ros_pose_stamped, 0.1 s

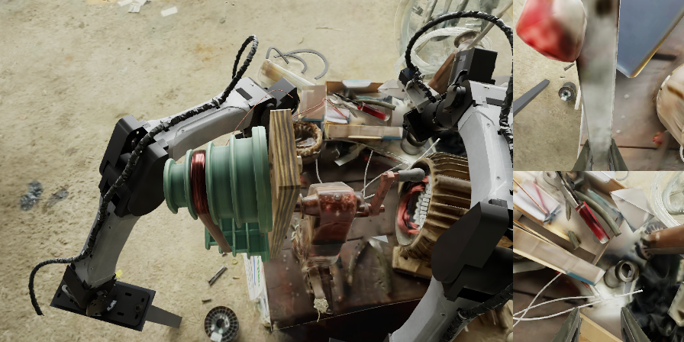R 513 -288 167, 48 12 -87, 62 -75 24, 38. L 395 46 64, 9 -2 -100, 52 -85 6, 17. Camera -10 -48 790, 45 11 -89, 24 -97 0
right_pose: {position: {x: 0.5129, y: -0.2883, z: 0.1674}, orientation: {x: 0.901, y: 0.352, z: 0.253, w: 0.032}}
right_gripper: {position: 0.0382}
left_pose: {position: {x: 0.3951, y: 0.0455, z: 0.0635}, orientation: {x: 0.962, y: 0.269, z: 0.040, w: 0.022}}
left_gripper: {position: 0.0172}

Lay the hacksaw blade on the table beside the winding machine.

right_pose: {position: {x: 0.5541, y: -0.3180, z: 0.1542}, orientation: {x: 0.909, y: 0.292, z: 0.292, w: 0.052}}
right_gripper: {position: 0.0376}
left_pose: {position: {x: 0.3579, y: 0.0243, z: 0.0580}, orientation: {x: 0.975, y: 0.220, z: -0.004, w: 0.016}}
left_gripper: {position: 0.0002}
